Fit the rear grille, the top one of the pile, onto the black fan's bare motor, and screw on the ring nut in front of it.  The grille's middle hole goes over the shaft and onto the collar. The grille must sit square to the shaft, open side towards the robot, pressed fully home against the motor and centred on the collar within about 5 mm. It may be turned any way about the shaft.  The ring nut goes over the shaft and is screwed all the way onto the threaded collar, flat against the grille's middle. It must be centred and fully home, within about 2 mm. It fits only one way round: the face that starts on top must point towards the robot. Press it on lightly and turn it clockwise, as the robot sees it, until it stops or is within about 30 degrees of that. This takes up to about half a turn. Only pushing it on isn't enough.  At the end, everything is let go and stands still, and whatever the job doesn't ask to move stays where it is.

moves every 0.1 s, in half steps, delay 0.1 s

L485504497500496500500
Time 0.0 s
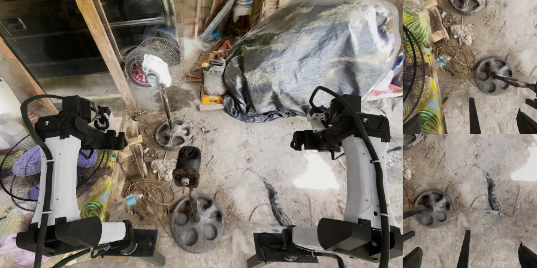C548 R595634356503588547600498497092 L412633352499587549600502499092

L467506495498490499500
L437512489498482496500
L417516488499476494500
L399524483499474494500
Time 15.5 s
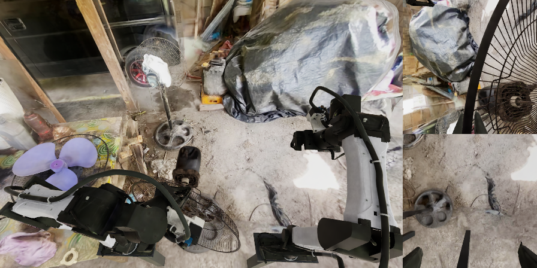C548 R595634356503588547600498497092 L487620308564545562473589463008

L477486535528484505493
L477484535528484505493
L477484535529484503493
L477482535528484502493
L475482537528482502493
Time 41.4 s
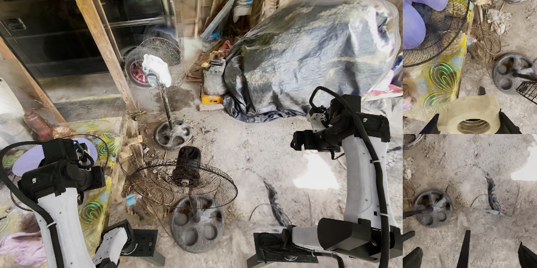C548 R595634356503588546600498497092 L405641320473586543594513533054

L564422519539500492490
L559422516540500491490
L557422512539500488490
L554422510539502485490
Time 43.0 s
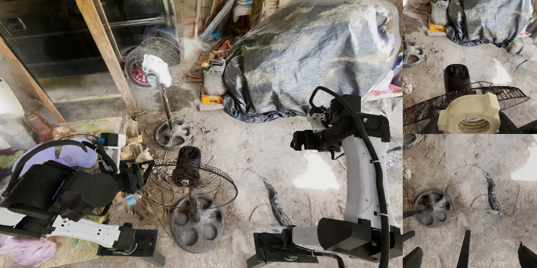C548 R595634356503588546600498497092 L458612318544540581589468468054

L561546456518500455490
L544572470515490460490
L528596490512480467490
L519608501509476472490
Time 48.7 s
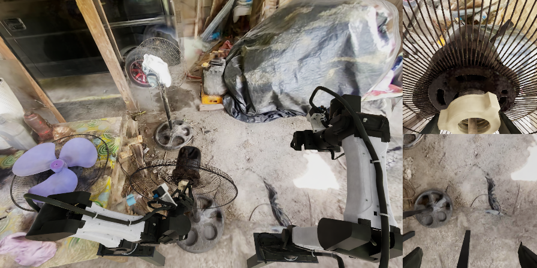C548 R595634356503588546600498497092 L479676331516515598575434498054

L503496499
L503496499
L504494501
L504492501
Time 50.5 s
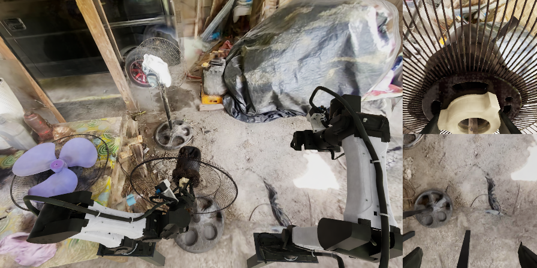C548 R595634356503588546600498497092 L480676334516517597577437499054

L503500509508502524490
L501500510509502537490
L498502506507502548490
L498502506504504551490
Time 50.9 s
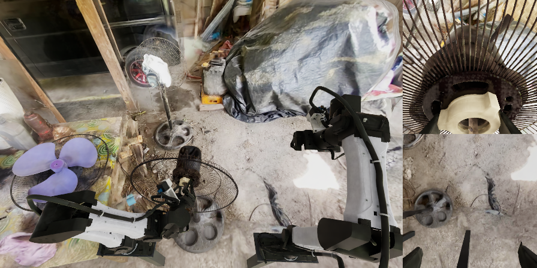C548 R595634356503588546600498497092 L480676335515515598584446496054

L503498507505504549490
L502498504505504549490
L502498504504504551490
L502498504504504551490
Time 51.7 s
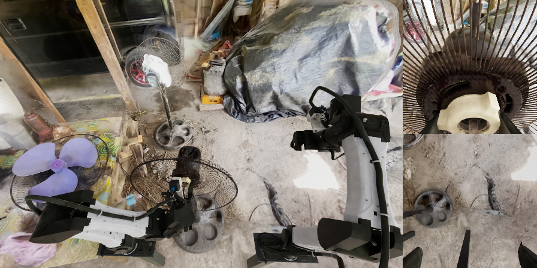C548 R595634356503588546600498497092 L477676336510516598599492491054

L502498504507504555490
L502498504507504555490
L501500503504504558490
L502498504504504558490
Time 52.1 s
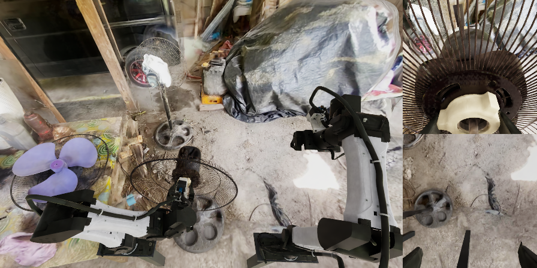C548 R595634356503588546600498497092 L476675336508515598598517489054

L502498504505504557490
L502498504506504559490
L502498504506506562490
L503498502505506564490
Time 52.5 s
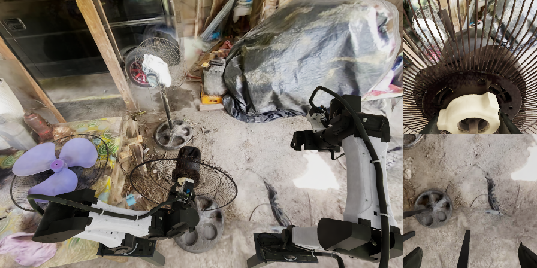C548 R595634356503588546600498497092 L475674336506514599591540489054

L502500504506506567490
L505498503504506565490
L503498502505506568490
L506496502504506565490
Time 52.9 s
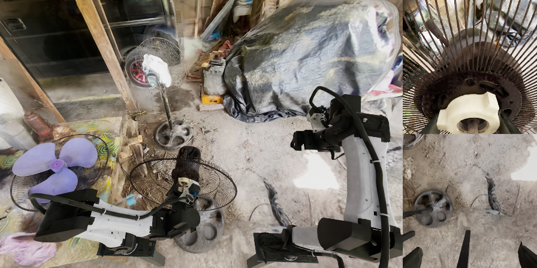C548 R595634356503588546600498497092 L474673336504512599578561489054

L506496502505506568490
L506496502504506570490
L508496503505506571490
L508496503506506569490
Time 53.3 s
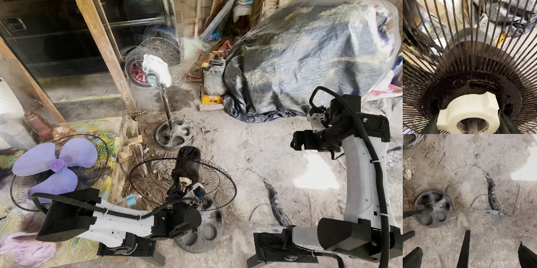C548 R595634356503588546600498497092 L473671337503511599561579490054

L506498502506506574490
L504500498503506560490
L504500498503504550490
L504500498501504542490
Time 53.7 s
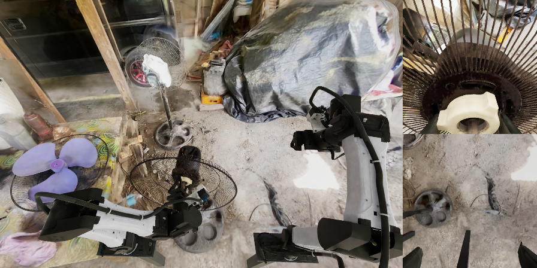C548 R595634356503588546600498497092 L474670337503509600547588491054

L504500498502504540490
L506498499500504539490
L504500498502504540490
L506498499502504537490
L504500498500504539490
L504500498502504540490
L506498499502504537490
L504500498500504539490
L504500498500504539490
L506498499502504537490
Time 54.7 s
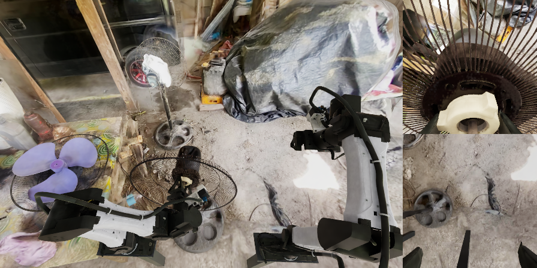C548 R595634356503588546600498497092 L474670337503509600546588491054

L501500498499504519490
L499502497499502502490
L499502497499502502526
L499502497499502502526
L500502500499504504521
hold
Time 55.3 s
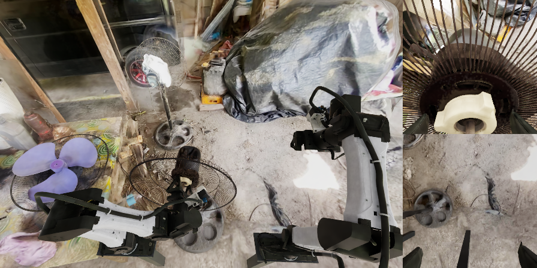C548 R595634356503588546600498497092 L474671337503510599545589490078

hold
hold
L498498489499498497500
L499496480496498495500
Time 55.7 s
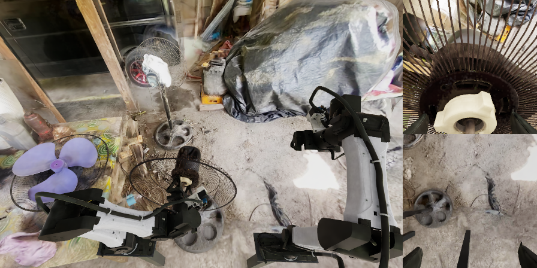C548 R595634356503588546600498497092 L473671337503510599540591490078

L505486467501498481500
L519468457504498462500
L517468449506504456500
L521470444506512444500
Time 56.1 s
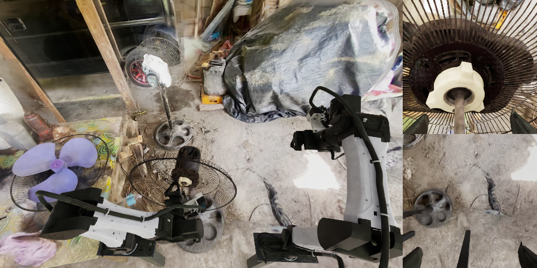C548 R595634356503588546600498497092 L470673332502515599523596485078

L520470446506518444500
L516472448506520456500
L513472466506514466500
L515474481505506467500
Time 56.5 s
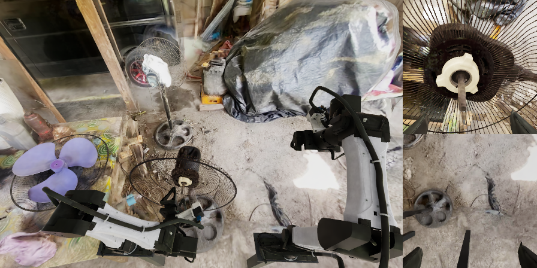C548 R595634356503588546600498497092 L470672324512515598534592482078

L516476491505502474500
L514476493506504480500
L517476492507504483500
L514476493508504488500
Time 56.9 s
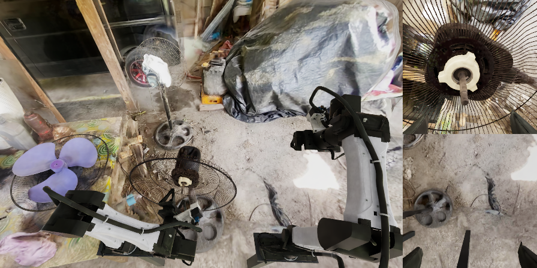C548 R595634356503588546600498497092 L470672323513514598540590481078

L514478493508504491500
L514478493507504490500
L516478494507504490500
L514478493507504490500
L514478493508504491500
L514478493507504490500
L514478493507504490500
L514478493507504490500
L514478493507504490500
L516478494507504490500
L514478493507504490500
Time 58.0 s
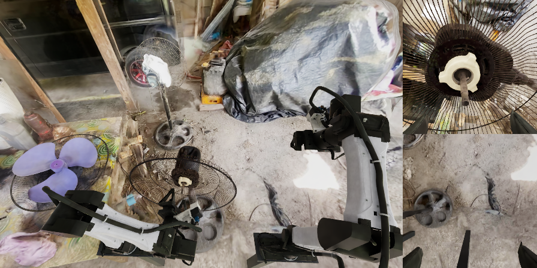C548 R595634356503588546600498497092 L470672323514514598541589481078

L514480493507504490500
L514480493507504490500
L513482494506502492500
L513482494506502492500
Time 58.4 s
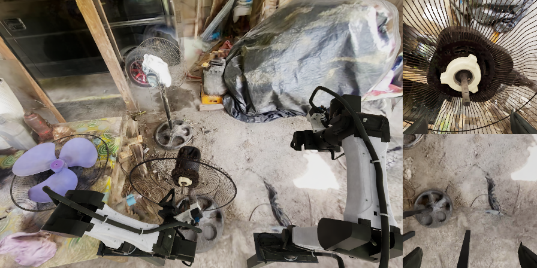C548 R595634356503588546600498497092 L470672323514513598541589482078

L513484494504502491500
L513486494506504492500
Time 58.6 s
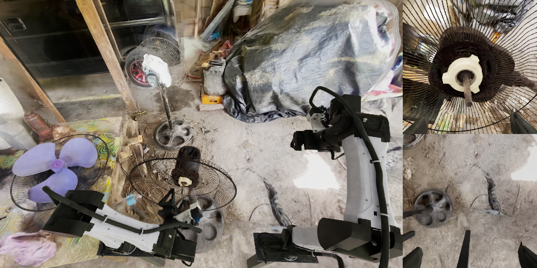C548 R595634356503588546600498497092 L470671323514513598542589482078

done
